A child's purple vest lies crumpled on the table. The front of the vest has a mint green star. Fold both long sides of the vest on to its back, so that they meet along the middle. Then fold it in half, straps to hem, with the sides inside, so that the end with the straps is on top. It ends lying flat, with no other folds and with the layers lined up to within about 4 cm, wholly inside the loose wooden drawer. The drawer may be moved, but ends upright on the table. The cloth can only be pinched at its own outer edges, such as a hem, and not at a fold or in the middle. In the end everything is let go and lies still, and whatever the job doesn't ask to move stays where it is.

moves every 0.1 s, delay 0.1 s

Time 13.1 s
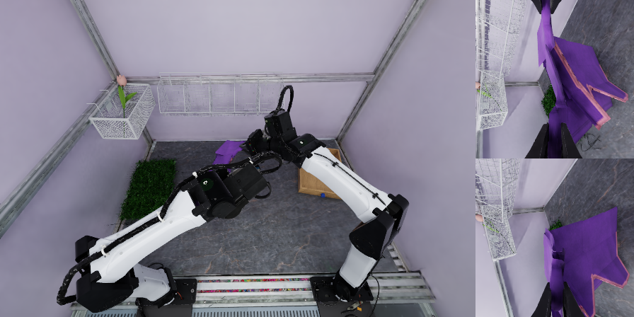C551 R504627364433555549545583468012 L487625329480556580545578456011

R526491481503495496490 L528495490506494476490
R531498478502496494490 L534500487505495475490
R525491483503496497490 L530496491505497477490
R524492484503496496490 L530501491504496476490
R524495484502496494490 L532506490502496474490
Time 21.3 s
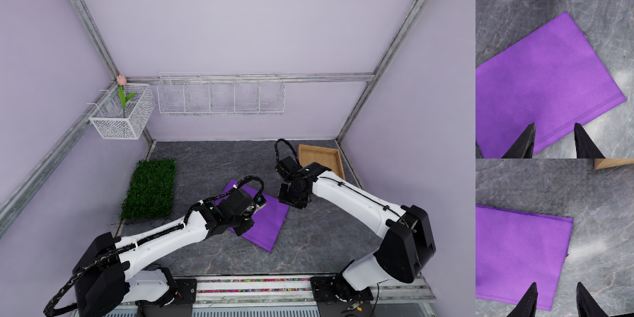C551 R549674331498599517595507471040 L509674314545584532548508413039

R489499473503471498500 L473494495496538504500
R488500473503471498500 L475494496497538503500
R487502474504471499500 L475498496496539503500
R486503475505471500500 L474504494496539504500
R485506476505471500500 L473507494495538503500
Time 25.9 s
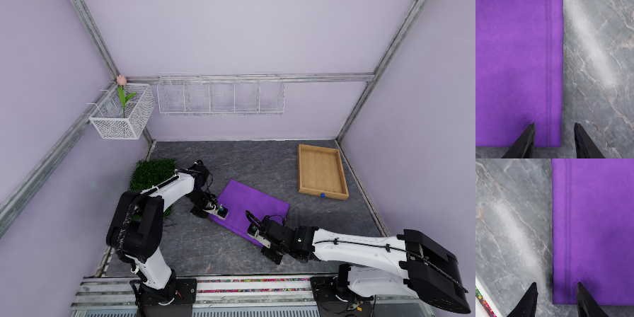C551 R525696294467593518548500587040 L473693323533593482452500412039

R496505502 L495517497497502501500
R498507502 L496518495497502501500
R500509501 L496520494497502501500
R500510501 L496520494497502501500
R502510500 L496518494497501501500
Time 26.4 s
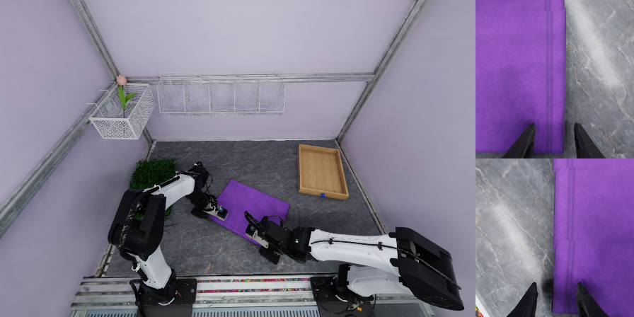C551 R523698295465592519548500588040 L473696324533593483452501412039

R504511499 L496517495497501501500
R507511498 L496514494496501501500
R508511497498500496500 L496513494496501501500
R509511496498500496500 L496512494496501501500
R510511496498500495500 L497511494496502501500
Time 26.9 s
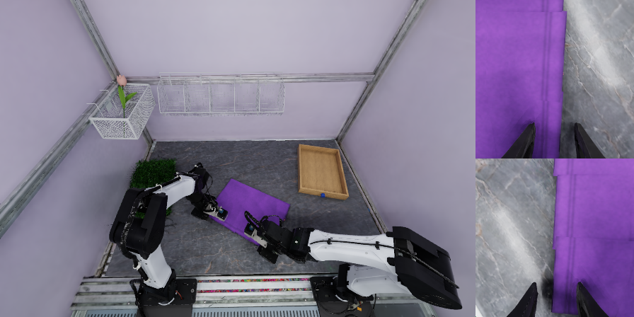C551 R521698296462590521548500588040 L473698324533593483452502412039

R511511495497500495460 L497511493496502501460
R511511495497500495460 L497511493496502501460
R512511495497501495482 L496511493496501502481
R512509496498501495490 L495511493496501503489
R511509496498501495490 L495510493497501503489
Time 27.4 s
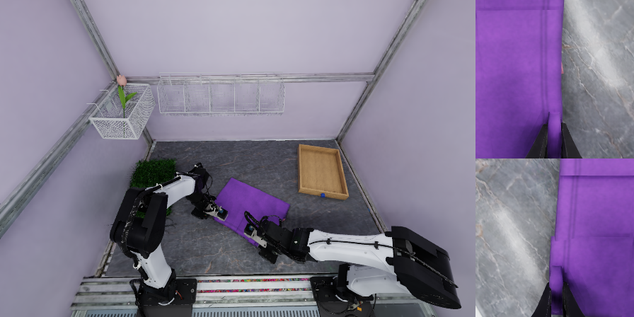C551 R520698296461590520548501588012 L473698324535592483452502413011

R510508496498501495490 L495510493497501503489
R510508496498501495490 L494510494497501503490
R510508496498501495490 L494510494497501503490
R510508496498500495490 L494510494497500503490
R510508496498500495490 L495509494497500503490
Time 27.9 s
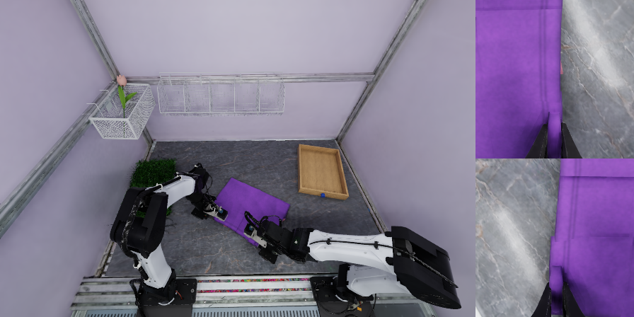C551 R520698296461590520548501588012 L473698324535592483451502413011

R510508496498501495490 L495509494497500503490
R510508496498501495490 L495509494497500503490
R510508496498501495490 L495510494497500503490
R510508496498500495490 L495510494497500503490
R510508496498500495490 L494510493497500503490
R510508496498501495490 L494510493497500503490
R510508496498501495490 L495510494497500503490
R510508496498501495490 L495510494497500503490
R510508496498500495490 L495509494497500503490
R514486503501498494490 L495487497500498502490
R518464510505496492490 L496465500504495500490
R520443518509493490490 L497444505508492498490
R514426529514492493490 L500427512512490496490
R509418540518491496490 L502422519515489494490
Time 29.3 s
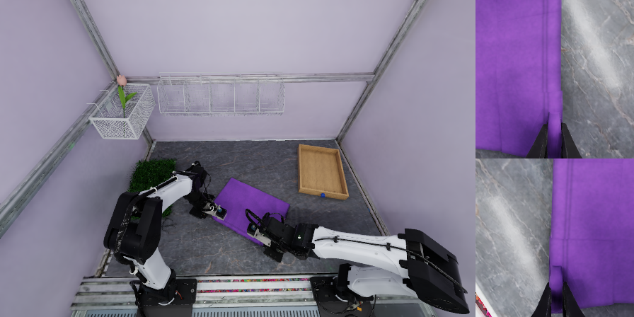C551 R526695295469593518544497590012 L472694323535592484453503412011

R512421543520489496490 L503427519515488494490
R515427548521488495490 L504435519514487494490
R515429551523487496490 L506438522515487493490
R513430556524487497490 L507439529517487493490
R511431559524486497490 L507440533518487493490
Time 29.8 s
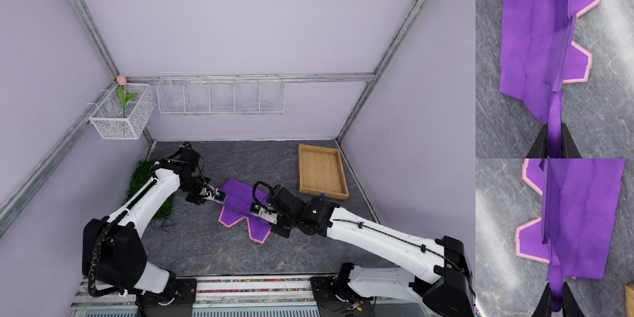C551 R531670313472590533532476592012 L474667333542590511466527410011

R509431562525486497490 L507440537519487493490
R507434563524486497490 L507440539521486493490
R506435562524486497490 L506437542523486493490
R505432561525485497490 L506434544524486494490
R503429561527486499490 L507430546527488494490
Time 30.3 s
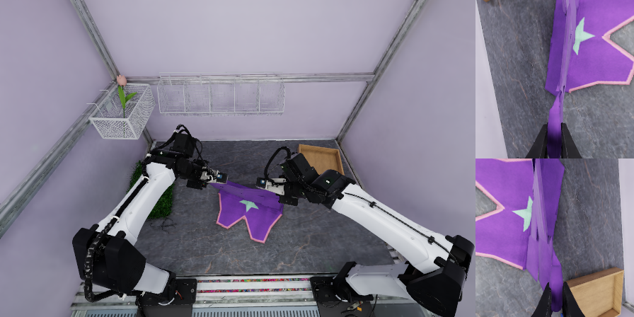C551 R536652336473583548517455587012 L476651345544584532481544412011

R501427560529487500490 L507430547529489495490
R498441543524490502490 L505449535522491496490
R497439545525490503490 L504449537523491497490
R498434550528490504490 L505445541525491497490
R498438544525493505490 L505450536522493497490
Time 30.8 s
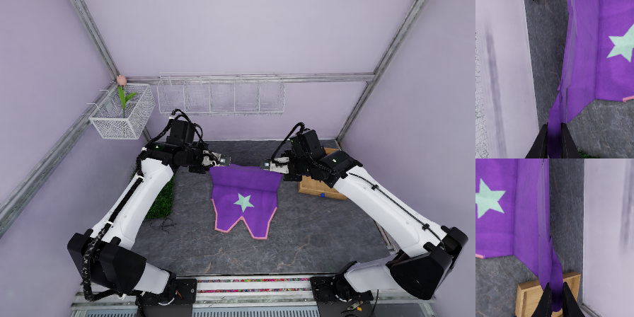C551 R538639353470574560503438578012 L478636357542573554489563423011

R498430547528493505490 L505442539525492496490
R497423549530492505490 L504436542527492495490
R496430541527493505490 L504444535524493496490
R499424543529493505490 L503435537527492495490
R498418542531492504490 L503428539529492495490
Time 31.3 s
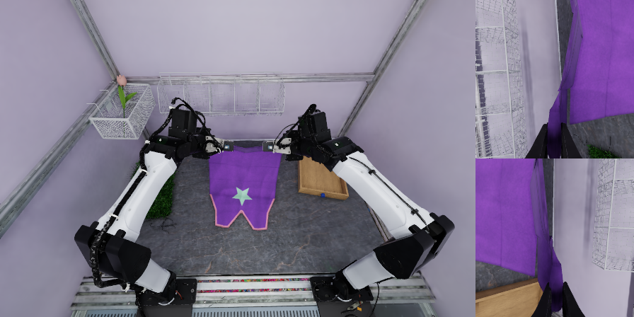C551 R539628369465561571498424565012 L479625369539561570493577437011

R497424535528493505490 L502434532526493495490
R499416534531496505490 L501426534529495495490
R498411531533497505490 L499421533530496496490
R498419525529498505490 L500429528527497496490
R501411523531499506490 L499421525529498497490
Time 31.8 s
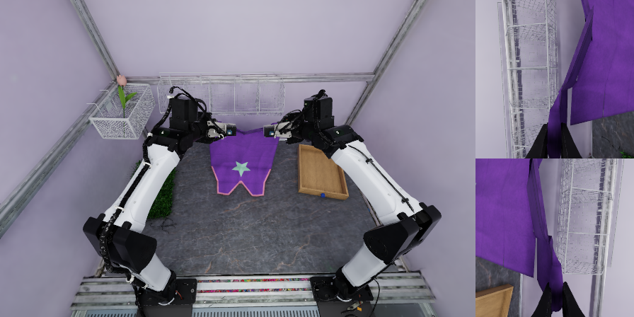C551 R538613383460545580494412547012 L481611381536543582497589454011

R502426513525499505490 L499437513523498497490
R502413515529499505490 L498423517527498497490
R503426509525499505490 L496436511523498497490
R504412509527500505490 L496421512526498498490
R505426503523500505490 L495436506521498498490
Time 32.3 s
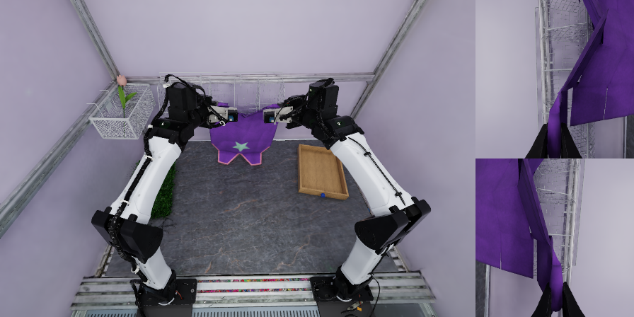C551 R537599390458529586494405530012 L482597388537528589497596471011

R505411503526500505490 L495421506524498498490
R506429498521500505490 L494438501519498498490
R507440497518500505490 L495450500516498497490
R507458493512500504490 L494468496510498498490
R507462493511500504490 L495473496509498498490
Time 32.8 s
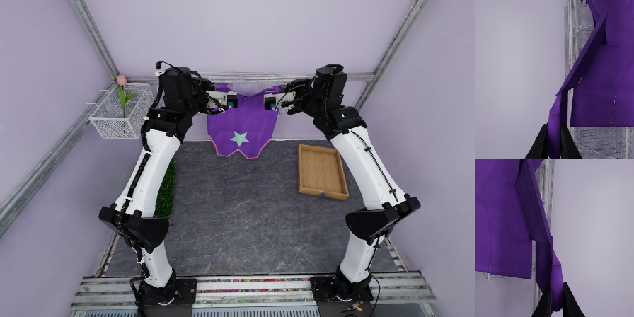C551 R536585393457516589495401516012 L482583391537514592497599486011

R507462493511501504490 L495473496509498497490
R507462493511501504490 L495473496509498497490
R506465494510501504490 L496473496509498497490
R505471495509501503490 L496476496508499497490
R503481496506500502490 L496480496506499498490
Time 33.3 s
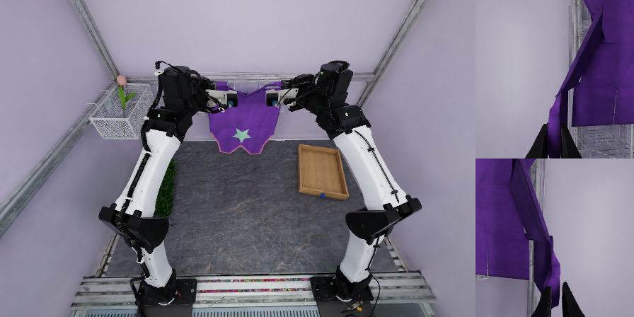C551 R537580392457510590497401510012 L482581392537511592498599489011

R502491498503500501490 L497486496504499499490
R501495497 L498490496
R501496497 L499495496
R501497497 L500498497
R501498497 L500499497
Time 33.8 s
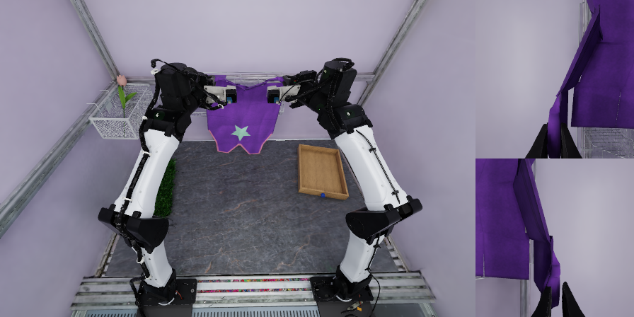C551 R538577393457507590499400507012 L481577392536506593499600493011

R501498497 L500499497
R501498497 L501499497
R501498498 L501500498
R501498498 L501502499
R501499498 L501503500
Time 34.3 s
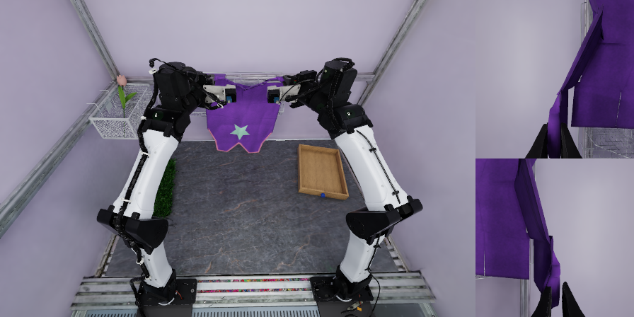C551 R538577392457506590499400507012 L481575391536506593499600494011

L500503500
L500503501
R500502500 L500503501
R499504502 L501502500
R499505503
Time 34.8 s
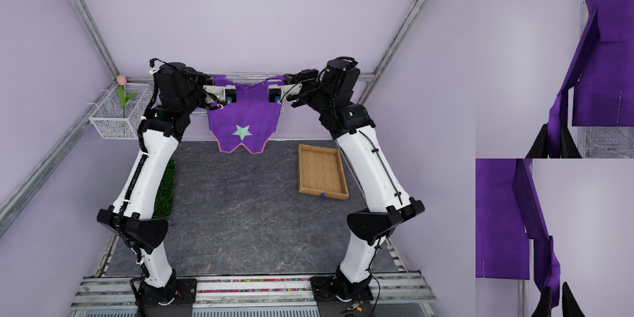C551 R538575391457505590499400505012 L481576391536506593499600494011

R499505502
R499505502
R499505502
R499503502
R499502502
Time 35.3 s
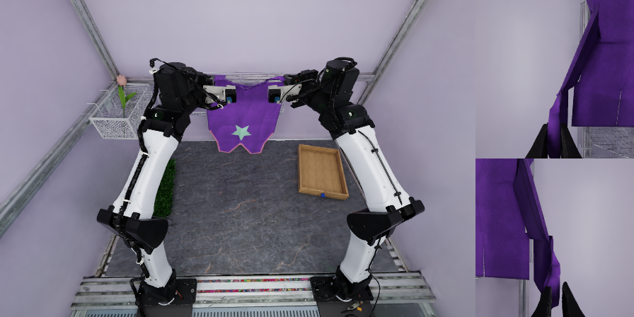C551 R538576392457506590499400506012 L481576391536507593499600493011

R499502501
R500502501
R500502501
R499502501
R499502501
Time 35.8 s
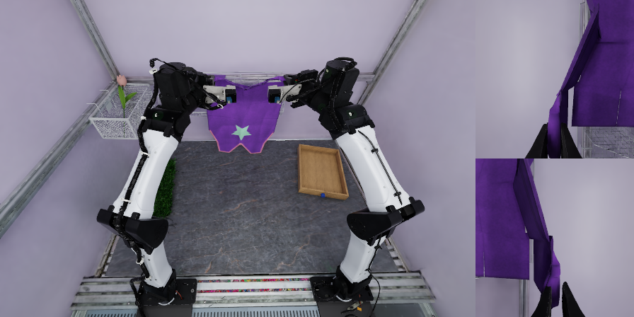C551 R538576392457506590499400506012 L481576391536507593499600493011

hold
R499502501
R500501501
hold
hold
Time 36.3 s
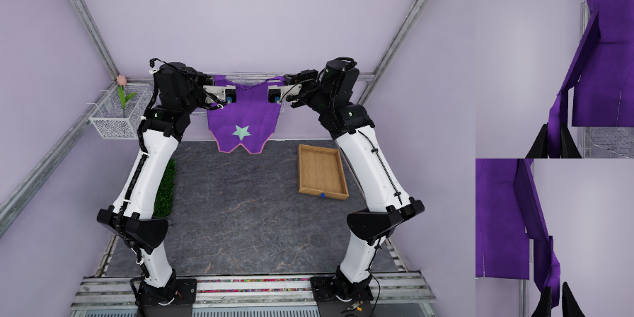C551 R538576392457506590499400506012 L481576391536507593499600493011

hold
hold
hold
hold
hold
hold
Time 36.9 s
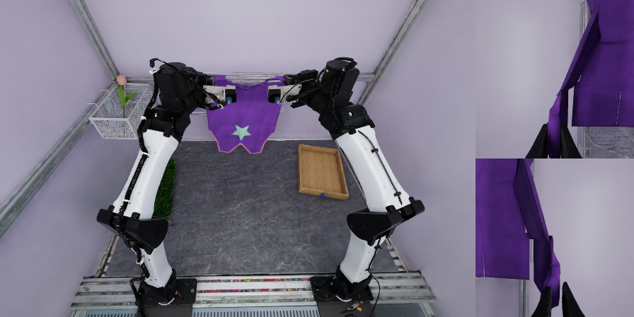C551 R538576392457506590499400506012 L480576391536507593499600493011

hold
hold
hold
hold
hold
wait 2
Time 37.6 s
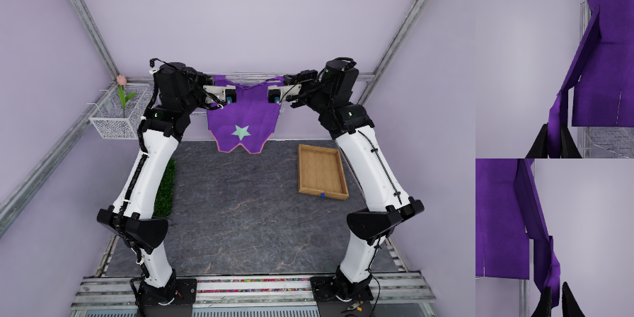C551 R538576392457506590499400506012 L480576391536507593499600493011

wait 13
R500512491499500500490 L500512491499500499490
R500524481497500500490 L500524481497500499490
R501528475496500500490 L500526476497500499490
R503512465499500502490 L501513471499500498490
R501498458501500504490 L502506468499500496490
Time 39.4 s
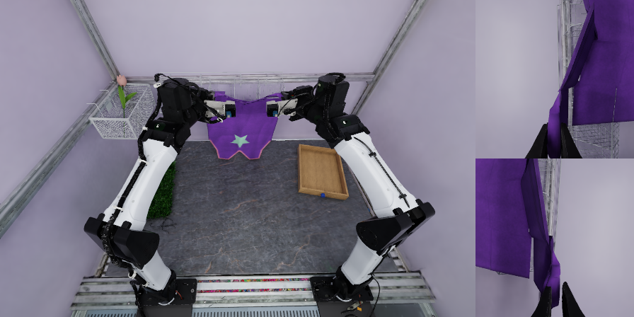C551 R538591389457518589495402517012 L480588385535516592496599485011

R501496457500501504490 L501507469498500496490
R501501457497501504490 L501512469494500496490
R502510459494502504490 L501518469491499496490
R502518463491502503490 L502522471490499497490
R502523461489502503490 L502529469487499497490
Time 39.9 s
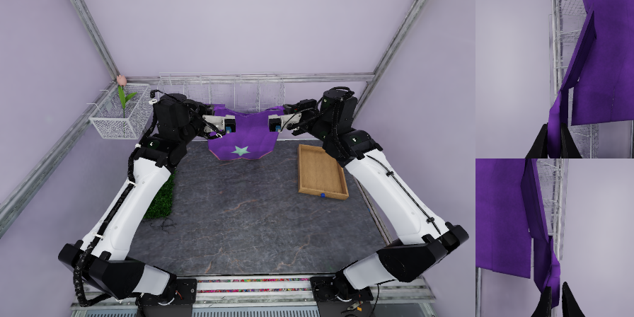C551 R538594375456521587496402521012 L480593372536520591497598480011

R503525460487502502490 L501531468485499498490
R503526460487502502490 L501529469485499498490
R503527460486502502490 L501532468484499498490
R504531460484502501490 L501536468482499498490
R504533462484502501490 L500538470482499498490
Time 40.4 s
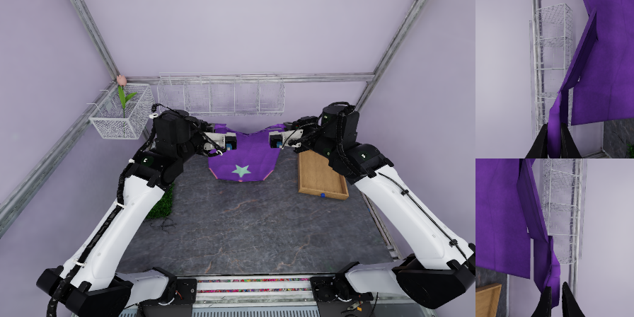C551 R538603362456533584496406535012 L481601359536532587498594466011

R504536462482502501490 L500539471481499498490
R504540462481502501490 L500542470480498498490
R504538464482502500490 L501541472480499499490
R504540463482501500490 L501542470480499499490
R504540461481501500490 L501542469479498499490
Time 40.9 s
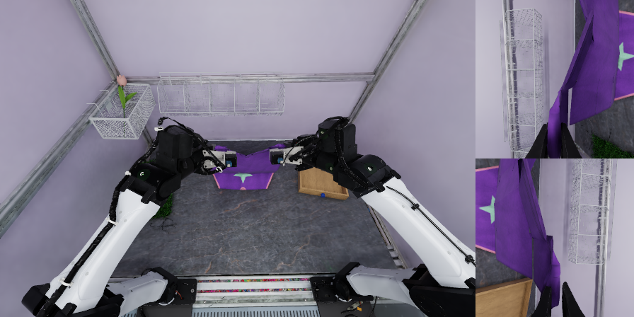C551 R539613351457547577497414551012 L481612348537546581499587451011

R504538462482501500490 L501541469480498499490
R503538461482501501490 L500540468480498499490
R503539460482502501490 L499542467480498499490
R503538461483502500490 L500540469481498499490
R503538461483501500490 L500540468481499499490
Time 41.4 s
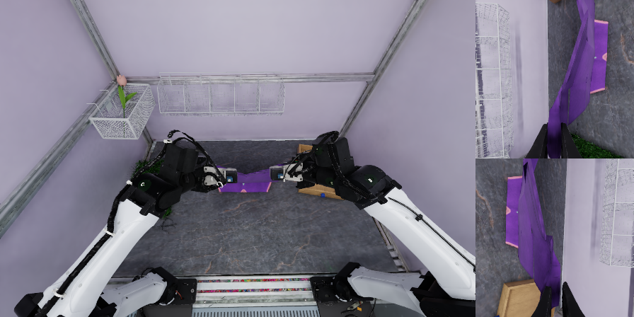C551 R539627338458563565496427568012 L481626336536563569499574433011

R504539461483502500490 L501540467481499499490
R505538463483502500490 L501538467482499499490
R504539461483501500490 L503539466481499498490
R504539461482501501490 L503540465480499498490
R503538461483500501490 L502539467481499498490
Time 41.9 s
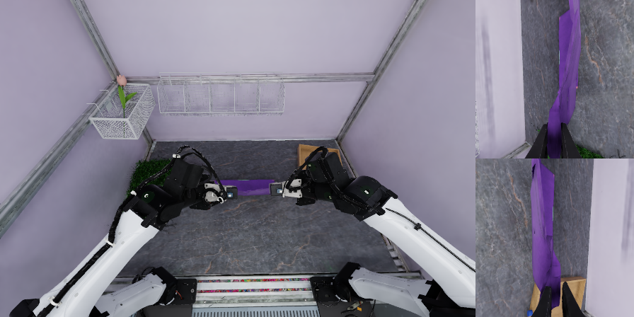C551 R540638329460573555496438579012 L481637326535573559500563422011

R502539460482500501490 L502540466480500498490
R501540459482500501490 L502540466480500498490
R501539461483500501490 L503538467481500498490
R502540461482500501490 L504539466480500498490
R502540461482500501490 L503540465480499498490
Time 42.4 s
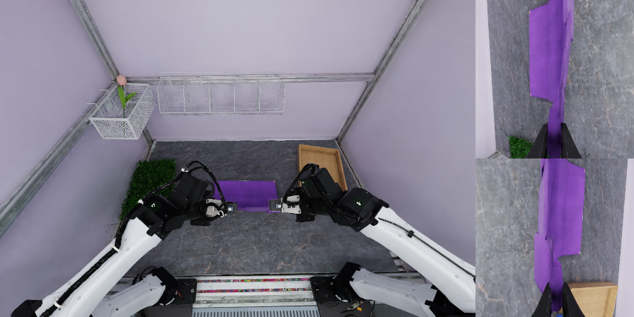C551 R540651318460582542497453588012 L481651316535582545501548412011

R502538462483500501490 L503538466481499499490
R502539460483500501490 L503538465481499499490
R502538460483500502490 L503538465481499498490
R501536462484500502490 L502536466482499498490
R500536463485500502490 L503535466483499498490
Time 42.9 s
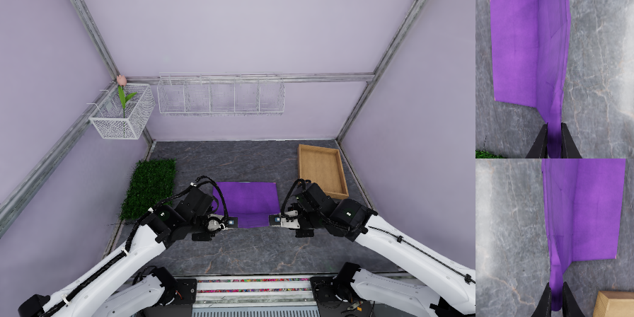C551 R541666306462589525497471596012 L481666304535589528501530405011

R499535464486500502490 L505533468484499498490
R500533466486500502490 L505531470485499498490
R500523474489501502490 L504522477487499498490
R499519477491501503490 L503518480489499498490
R499517477492500503490 L503515481490499498490
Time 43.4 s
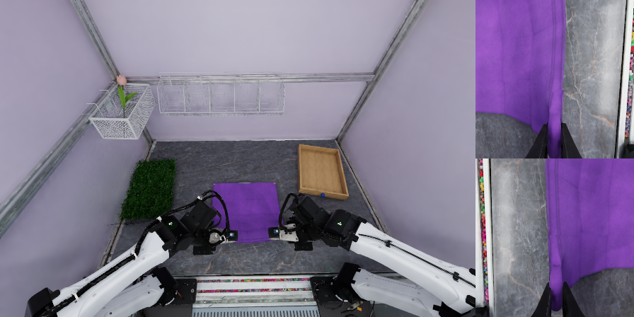C551 R542677297462592514497484599012 L481677295535592517501517402011

R501519476492499502490 L503516480490500498490
R501517477492499501490 L502515480490500499490
R501514480493500501490 L502513483491499499490
R502513481493500501490 L502511484491499499490
R502512482494500501490 L501510485491499499490
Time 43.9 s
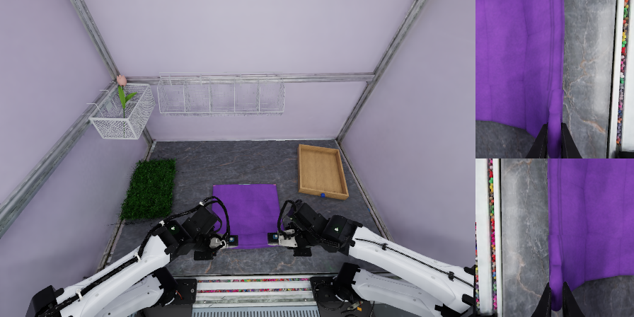C551 R541682293461592509498489599012 L481682291536592512502512401011

R503512482494499501490 L501510485492500499490
R503512481494499501490 L501510484492500500490
R503511483494499500490 L501509485492500500490
R503509484494499500490 L501506487492500500490
R503507486495499500490 L500505489493499500490
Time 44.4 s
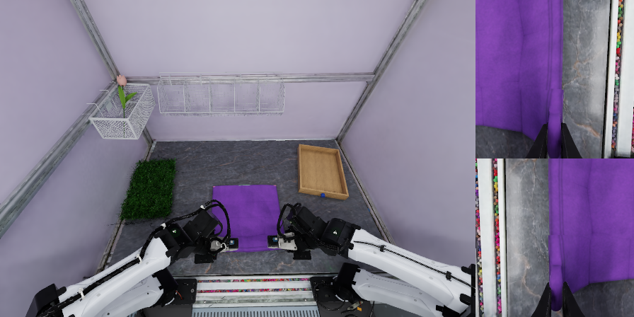C551 R541684291461592507498491600012 L482685289537592510502510401011

R503507487495499500490 L499505490493500500490
R504507487495499500490 L499505490493500501490
R504507487495499500490 L499504490493500501490
R504506488496499500490 L499504491494500501490
R502502492 L498503492496500501490
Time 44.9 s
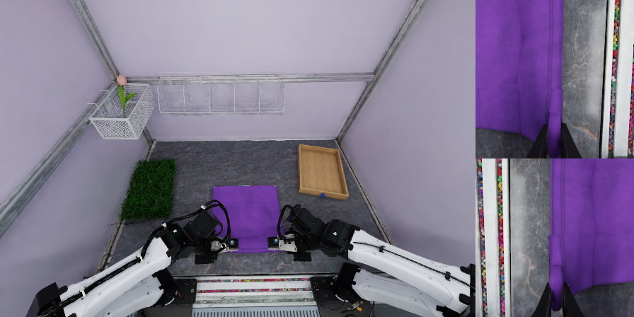C551 R541686289460592505498494600012 L482685288538592507502507400011

R502501495 L498502495497500501490
R502501498 L498502496
R502501498 L498501498
R502501499
R502501500
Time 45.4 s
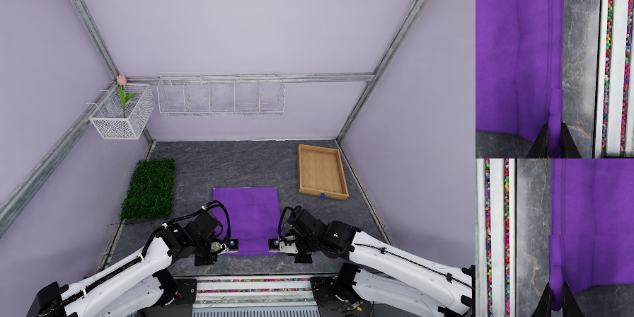C551 R541686287459591503497496600012 L482685286537593504502504400011

hold
hold
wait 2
R501477508506500500490 L498477508506500500490
R502453516512500500490 L497453516512500501490
R502432527518501500490 L497432527518500500490
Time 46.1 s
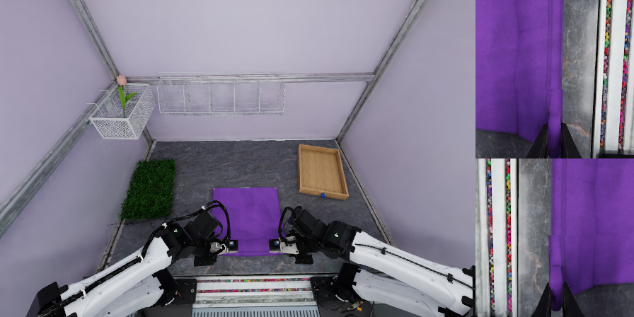C551 R542686287460592502497497600012 L482685286537593504502503400011

R501423536522500500490 L497423535522500500490
R505431541523500498490 L492432539523500503490
R508439546523501496490 L490439544523500505490
R507446554524501495490 L491444552524501506490
R505447560524500495490 L492446558525501505490
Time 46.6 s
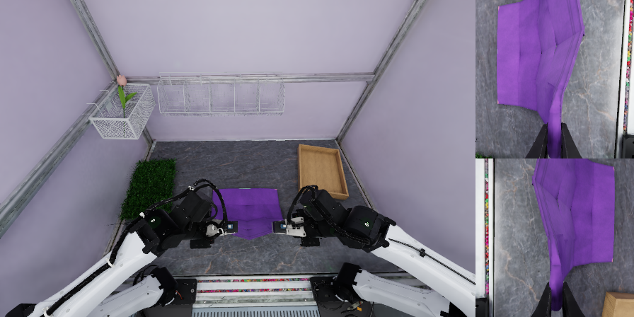C551 R541657300456586526499470596012 L482657300540587528504529404011

R503449564525500496490 L494447563525501505490
R502448567526499497490 L496446565526502504490
R500446569527499498490 L499443569528502502490
R497443572528499499490 L499441570529502502490
R496439573530499500490 L500439570531502501490
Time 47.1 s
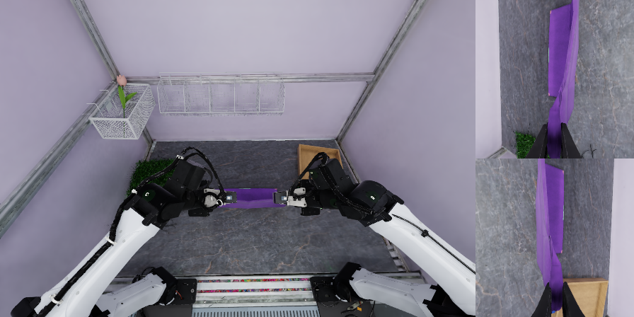C551 R542640322459578546498448586012 L480640322536580549503551414011

R496437573531499500490 L501436571532502501490
R497451554525499500490 L501450552525502501490
R497450554525500500490 L500447553526501501490
R498447558526500500490 L499443556527501501490
R498438570530501501490 L498435567531500500490
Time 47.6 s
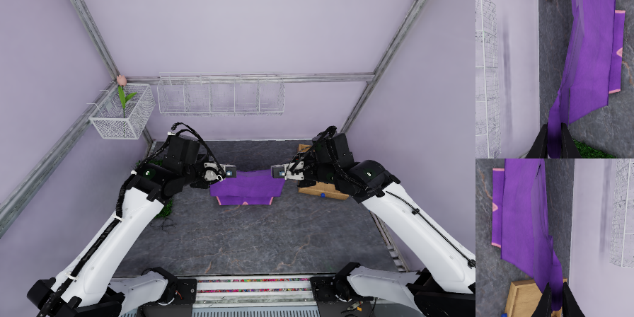C551 R541626342458565563496429571012 L480627342536566566500570429011

R499448555525501502490 L499446552525500500490
R498446554525500502490 L501444551526501500490
R497441556527500502490 L501439553528501500490
R497431567531500502490 L500429565532501499490
R498445552525500502490 L499441549526500499490
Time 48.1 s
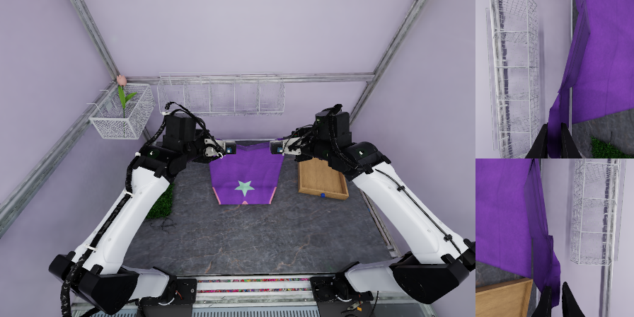C551 R540613362458549576496415552012 L480614362535550579499585447011

R498444551526500502490 L500439548527500499490
R498439553528500502490 L500434549529501499490
R499444544525500502490 L499440541526500499490
R500436542526501502490 L497433539527500499490
R501428537526501502490 L498425534527500500490
